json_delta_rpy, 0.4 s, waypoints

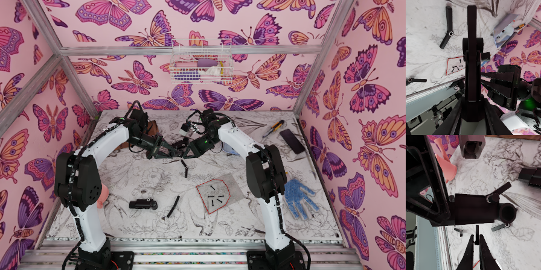R 371 22 132, -16 75 -65, 70 -38 -60, 7. L 363 78 164, -9 -82 -56, 63 -48 60, 30. Camera -116 -51 884, 62 0 -78, 0 -100 -1

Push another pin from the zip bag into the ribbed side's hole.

{"right": {"position": {"x": 1.3, "y": 2.1, "z": -2.0}, "rotation": {"roll": -0.3, "pitch": 0.2, "yaw": 0.0}, "grip": 0.00}, "left": {"position": {"x": 0.0, "y": 0.0, "z": 0.1}, "grip": 0.00}}
